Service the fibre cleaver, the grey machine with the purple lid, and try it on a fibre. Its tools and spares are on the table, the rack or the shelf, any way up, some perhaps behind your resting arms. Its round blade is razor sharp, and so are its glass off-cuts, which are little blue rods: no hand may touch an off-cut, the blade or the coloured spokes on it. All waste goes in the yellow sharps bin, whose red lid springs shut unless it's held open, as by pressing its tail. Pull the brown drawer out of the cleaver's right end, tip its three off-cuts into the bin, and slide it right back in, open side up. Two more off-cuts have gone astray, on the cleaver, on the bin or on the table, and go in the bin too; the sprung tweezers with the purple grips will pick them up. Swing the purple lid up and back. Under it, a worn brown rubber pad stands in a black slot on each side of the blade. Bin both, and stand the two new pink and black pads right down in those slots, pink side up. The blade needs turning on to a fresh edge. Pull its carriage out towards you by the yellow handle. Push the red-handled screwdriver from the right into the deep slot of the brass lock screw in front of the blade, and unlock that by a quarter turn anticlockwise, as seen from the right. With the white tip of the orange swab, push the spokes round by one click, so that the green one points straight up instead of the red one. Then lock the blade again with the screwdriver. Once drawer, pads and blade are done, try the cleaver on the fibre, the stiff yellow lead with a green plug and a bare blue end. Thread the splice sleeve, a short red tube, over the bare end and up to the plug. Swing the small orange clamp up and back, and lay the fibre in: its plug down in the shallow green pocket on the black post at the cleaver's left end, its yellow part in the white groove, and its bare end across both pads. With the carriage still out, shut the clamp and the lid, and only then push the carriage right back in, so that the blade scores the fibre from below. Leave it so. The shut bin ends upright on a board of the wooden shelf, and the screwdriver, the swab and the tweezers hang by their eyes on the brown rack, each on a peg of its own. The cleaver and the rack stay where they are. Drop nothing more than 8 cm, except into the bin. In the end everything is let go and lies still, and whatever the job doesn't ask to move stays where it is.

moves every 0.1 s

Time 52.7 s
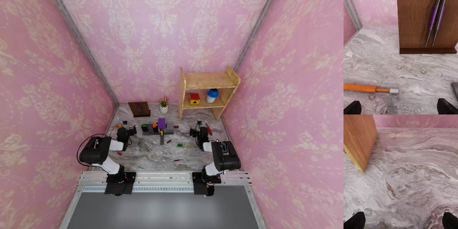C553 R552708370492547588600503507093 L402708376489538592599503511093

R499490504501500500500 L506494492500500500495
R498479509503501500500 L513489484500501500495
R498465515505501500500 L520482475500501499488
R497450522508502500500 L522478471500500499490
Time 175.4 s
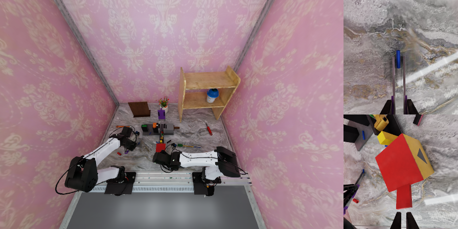C553 R478701308465580550571557459008 L419717330509598519588501453018

R485494504505504509500
R487491503505503509500
R488489503504502509500
R489487504504502508500
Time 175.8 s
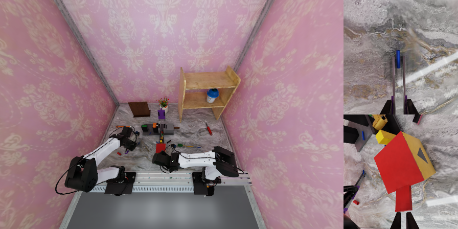C553 R477702308465579551570558459008 L419717330509598519588501453018

R489487504504502508500
R489487504504502508500
R489487504503502508500
R491488503503501507500
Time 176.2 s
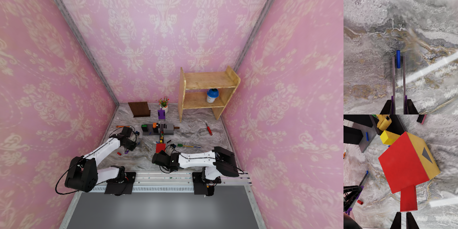C553 R476701309463577553568561459008 L419717330509598519588501453018

R494491502502501505500
R496493501501500503500
R498495500
R499496500
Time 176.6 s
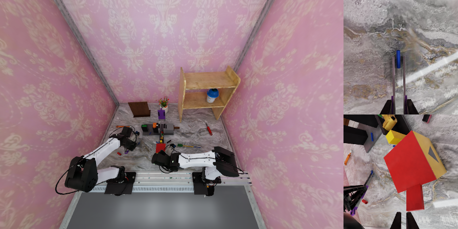C553 R475700310461575554566563460008 L419717330509598519588501453018

R500496500
R500497500
R500498500
hold
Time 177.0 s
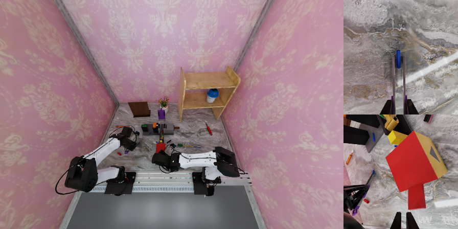C553 R475699310461574554565564460008 L419717330509598519588501453018

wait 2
R498506504501500500500 L500500500499500500495
R497511508 L500500500499500500495
R497517509
R499525507 L500498501
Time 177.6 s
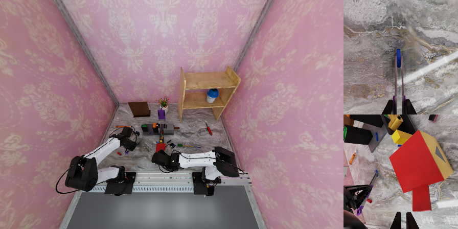C553 R473699311459573555564566461008 L419717330509598518588500453015

R501528504 L500498502
R500527502 L500498502
R499524502 L500498503
R500524502 L500498503
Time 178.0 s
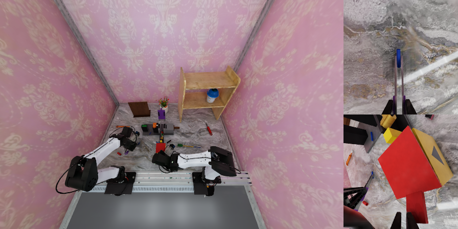C553 R473704311459572555564566461007 L419717330509598518588500453015

R502522501 L500498503
R504522500499500496500 L501498502
R506522500499500495500 L501498502
R507524500499500495500 L501498502
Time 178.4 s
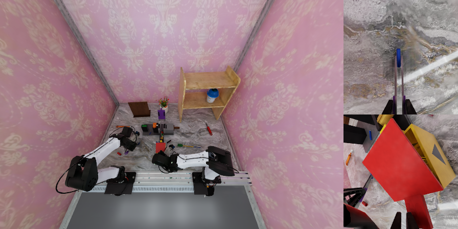C553 R472706311458572555563567461007 L419717330509598517588500453015

R509525500499500494500 L500499502
R508523500499500494500
R508520500499500494500
R508519497498500495500
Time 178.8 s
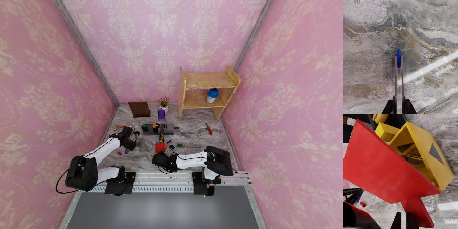C553 R472708311458572555563567461007 L419717330509598518588500453015

R507517495498500496500
R507517496498500496500
R507517497498501495500
R507517497498500495500
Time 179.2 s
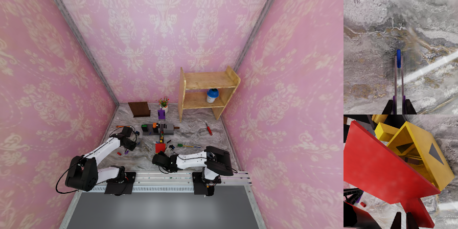C553 R472708311458572556563567461007 L419717330509598518588500453015

R508517497498500495500
R507517497498500495500
R507517497498500495500
R507516497498500495500
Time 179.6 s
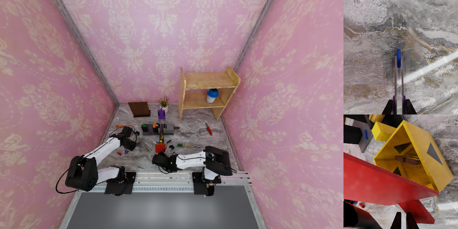C553 R472709311459572555563567460007 L419717330509598518588500453015

R507513497498500496500
R507509497499500496500
R505505499
R503502500
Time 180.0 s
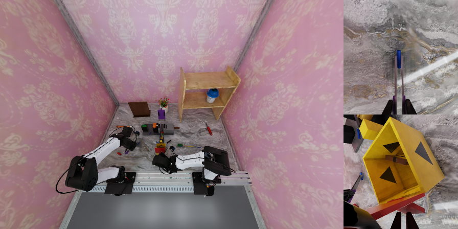C553 R474712310461574554565564460007 L419717331509598518588501453015

hold
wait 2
L500486499501500500500
L500473500
L500465502503500500500
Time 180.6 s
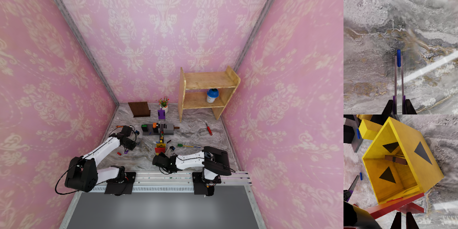C553 R474712310461574554565564460007 L419713331509598519588501453015

L500464504504500500500
L499479498
L498491494
L498500492497500501500
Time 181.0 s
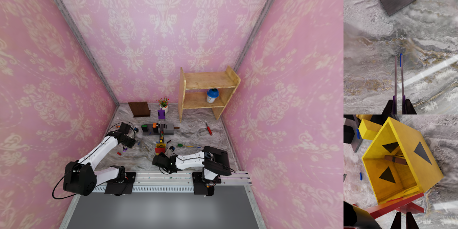C553 R474712310461574554565564460007 L419707333510597522588502453015

L498503493497500501500
L498505494497500501500
L498508493496500501500
L498510492496500501500
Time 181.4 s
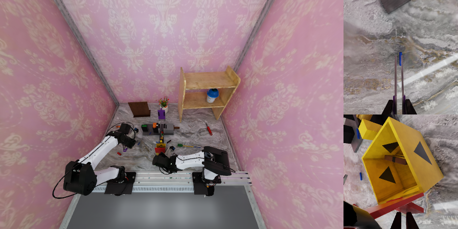C553 R474712310461574554565564460007 L419707332510597521588501453015

L499508493496500501500
L499507493
L499505495
L498504495
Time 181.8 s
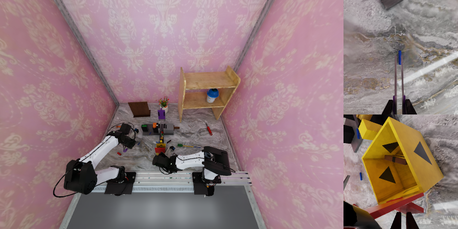C553 R474712310461574554565564460007 L419708332509598519588501453015

L499504495
L499504495
L499503495
L499502497
L499501498
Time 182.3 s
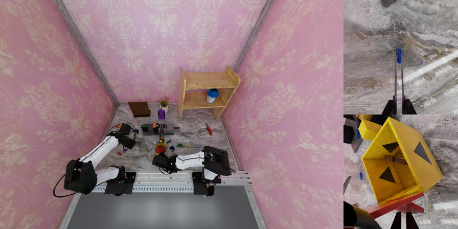C553 R474712310461574554565564460007 L419709331509598518588501453015

L499501498
L499501498
hold
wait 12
L500500500501500500504
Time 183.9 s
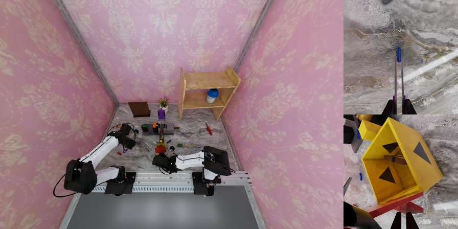C553 R474712310461574554565564460007 L419709330509598517588500453016

hold
hold
L500498502
L500498502
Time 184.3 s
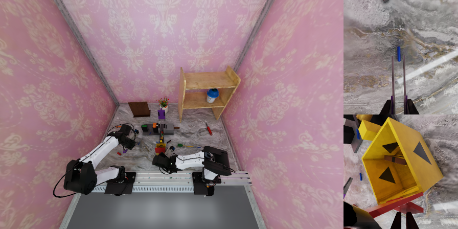C553 R474712310461574554565564460007 L419709330509598517588500453019

L500498502
L501499502
hold
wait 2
L499506503
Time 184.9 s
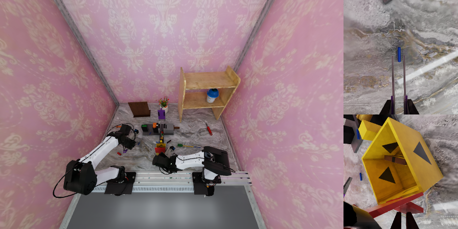C553 R474712310461574554565564460007 L419709330509598518588501453019

L498511504501501499500
L497515504
L497516501
L499514501
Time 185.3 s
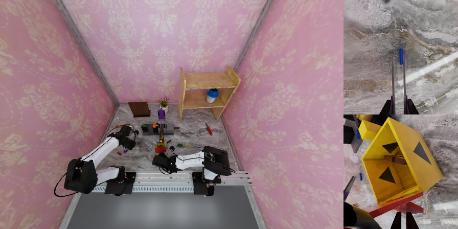C553 R474712310461574554565564460007 L418713331509598519588501452019

L500512500
L500511499498500499500
L500512498
L500509498
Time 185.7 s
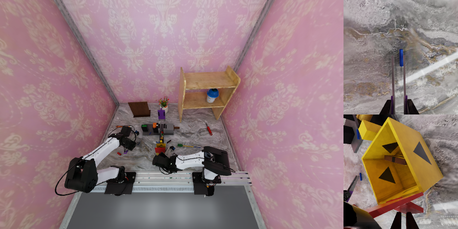C553 R474712310461574554565564460007 L418715331509598519588501452019

L500507498
L500504499
L502504499498501499500
L503504498
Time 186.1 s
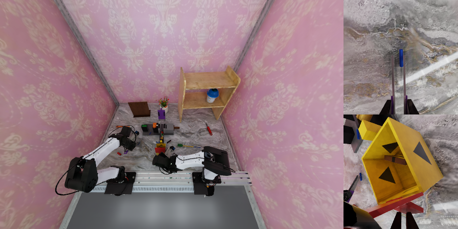C553 R474712310461574554565564460007 L418716331509598519588502452019

L503504498
L503503498
L502503498
L502503498
L502503498
L502503498
L502503498
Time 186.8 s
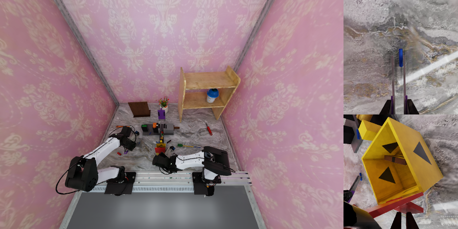C553 R474712310461574554565564460007 L418716331509598518588501452019

L502502499
hold
hold
hold
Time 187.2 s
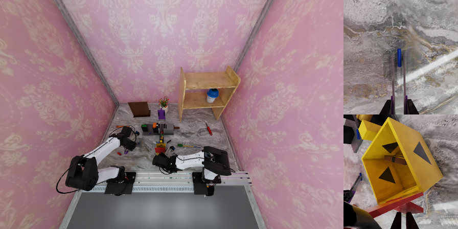C553 R474712310461574554565564460007 L418717330509598517587500451019

L500500500500501500493
L500500500500501500493
L500500500500501500495
hold
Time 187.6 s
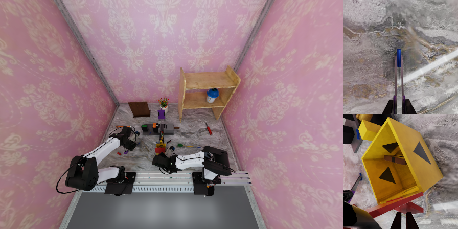C553 R474712310461574554566564460007 L418717330510598517587500451014

hold
hold
hold
hold
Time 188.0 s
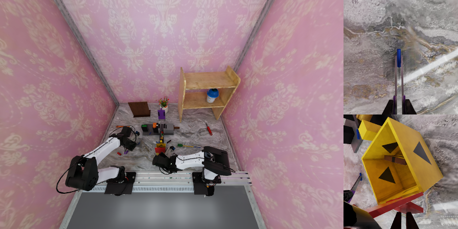C553 R474712310461574554566564460007 L418717330510598517587500451014

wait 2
L500486500501499500500
L500473500502499499500
L500465503503499499500
L501461506505500499500
L500473504503500500500
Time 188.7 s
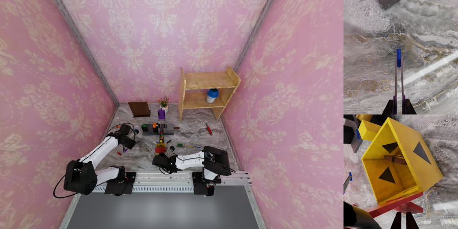C553 R474712310461574554566564460007 L419708332511597520587501450014

L500486499
L499496496
L499499497499499500500
L499502497499499500500
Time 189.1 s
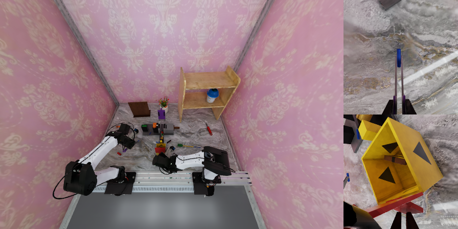C553 R474712310461574554566564460007 L419708331511597520587501450014

L499504496498499501500
L499506496
L499505497
L499503498
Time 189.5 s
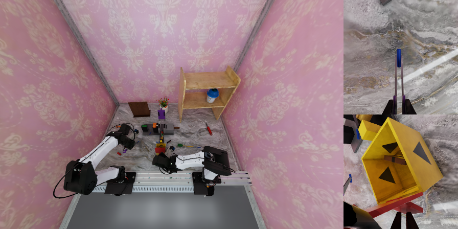C553 R474712310461574554566564460007 L419709330510598518587500450014

hold
hold
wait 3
L508493499500504500500
L518486498499510500500
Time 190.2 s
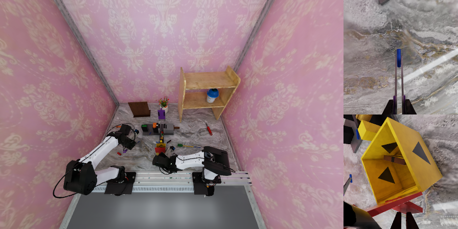C553 R474712310461575554566564460007 L420709330510598517586500448014

L530477497499517500500
L537469498500520500500
L539468498500522500500
L538472494499522501500
